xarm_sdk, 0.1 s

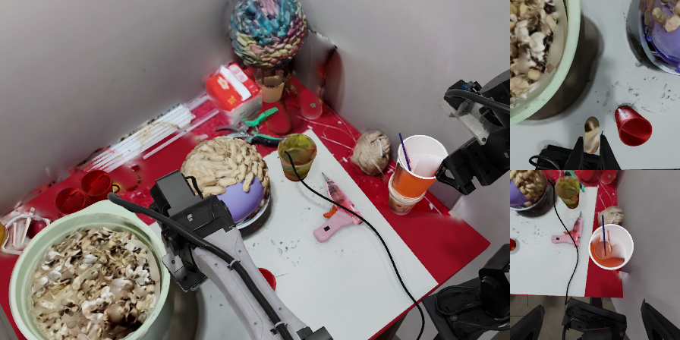R 162 -171 301, 47 15 -87, 30 -95 0, 91. L 197 264 157, 19 2 -98, 32 -95 5, 13. Camera -227 327 1138, 49 -19 -85, -36 -93 0
right.set_servo_cartesian([161.8, -170.9, 301.4, 179.8, -29.3, 17.6])
right.set_gripper_position(841)
left.set_servo_cartesian([196.9, 264.1, 156.5, 177.4, -10.8, 18.9])
left.set_gripper_position(124)

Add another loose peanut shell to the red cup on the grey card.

right.set_servo_cartesian([161.8, -170.9, 301.4, 179.9, -29.3, 17.5])
right.set_gripper_position(848)
left.set_servo_cartesian([184.8, 224.2, 159.6, 171.3, -9.8, 30.5])
left.set_gripper_position(95)
